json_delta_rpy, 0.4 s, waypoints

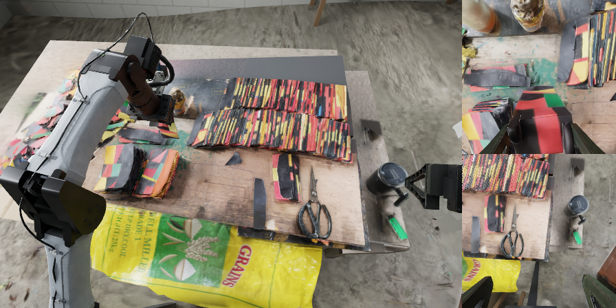R 280 -350 314, 47 2 -88, 1 -100 -2, 92. L 504 223 174, 30 -1 -95, -11 -99 -2, 60. Camera 100 0 700, 49 3 -87, 6 -100 0

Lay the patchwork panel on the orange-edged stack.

{"right": {"position": {"x": 0.1, "y": 0.0, "z": 0.2}, "rotation": {"roll": 0.0, "pitch": -0.1, "yaw": 0.0}}, "left": {"position": {"x": 0.8, "y": 1.8, "z": 6.9}, "rotation": {"roll": -1.2, "pitch": -1.7, "yaw": -3.4}, "grip": 0.60}}
